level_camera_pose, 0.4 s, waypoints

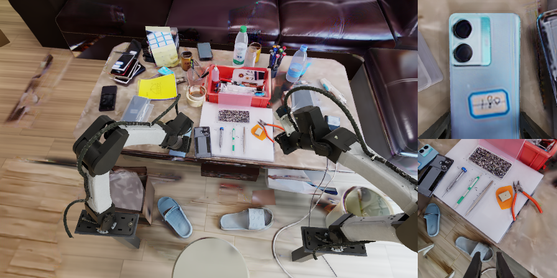R 252 737 470, -32 77 55, 86 0 51, 17. L -117 927 553, 7 91 40, 98 1 -18, 72. Camera 944, 1 85 53, 100 -1 0
R563684367468577555586500551017 L471732388507591540598501482072

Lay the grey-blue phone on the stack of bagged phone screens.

R563684367468577555586500551016 L465715391508590542598500481061
